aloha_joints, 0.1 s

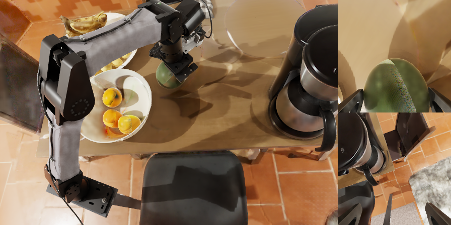R joints -12 77 100 -83 -5 -12, 282 -354 324, 49 0 -87, 2 -100 1, 92. L joints -24 127 109 -65 -11 6, 434 156 80, 18 14 -97, -47 -86 -21, 91. Camera 45 -75 689, 35 29 -89, 33 -93 -17
[-0.411, 2.218, 1.903, -1.132, -0.193, 0.101, 0.99, -0.212, 1.345, 1.743, -1.455, -0.093, -0.211, 1.00]

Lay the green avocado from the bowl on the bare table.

[-0.411, 2.238, 1.913, -1.148, -0.190, 0.103, 0.87, -0.212, 1.345, 1.743, -1.455, -0.093, -0.211, 1.00]
